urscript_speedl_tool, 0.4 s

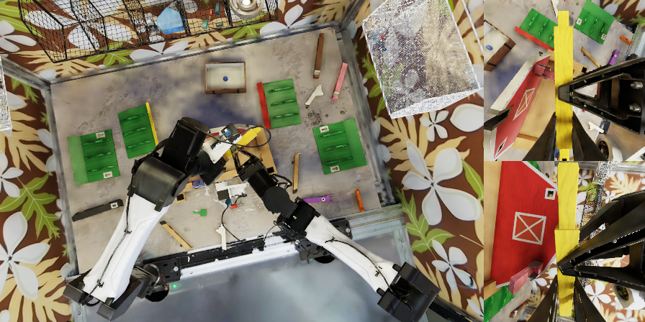R -16 635 81, -61 16 78, -20 -98 5, 18. L -51 635 60, 47 86 19, 61 -16 -77, 19. Camera 867, 0 100 8, 100 0 0

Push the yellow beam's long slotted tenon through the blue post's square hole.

speedl(in_tool([-0.003, -0.004, 0.001, 0.01, -0.02, -0.01]), a=5) # right
rq_move(175) # right
speedl(in_tool([-0.001, 0.002, 0.000, 0.01, -0.01, -0.01]), a=5) # left
rq_move(255) # left
